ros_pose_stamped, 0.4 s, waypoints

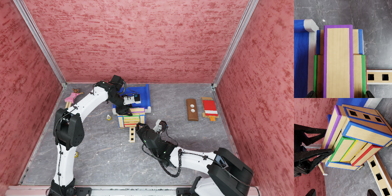R 287 -33 142, 82 42 -40, -22 -40 -89, 57. L 411 33 128, 4 -52 -85, -100 -6 -1, 56. Camera -126 -62 893, 64 0 -77, 0 -100 0
right_pose: {position: {x: 0.2873, y: -0.0328, z: 0.1416}, orientation: {x: -0.764, y: 0.339, z: -0.345, w: 0.428}}
right_gripper: {position: 0.0569}
left_pose: {position: {x: 0.4110, y: 0.0330, z: 0.1279}, orientation: {x: 0.700, y: -0.660, z: 0.201, w: 0.185}}
left_gripper: {position: 0.0560}

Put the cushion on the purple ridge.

right_pose: {position: {x: 0.3003, y: -0.0475, z: 0.1383}, orientation: {x: -0.777, y: 0.320, z: -0.364, w: 0.401}}
right_gripper: {position: 0.0934}
left_pose: {position: {x: 0.4106, y: 0.0390, z: 0.1422}, orientation: {x: 0.700, y: -0.660, z: 0.204, w: 0.184}}
left_gripper: {position: 0.0574}
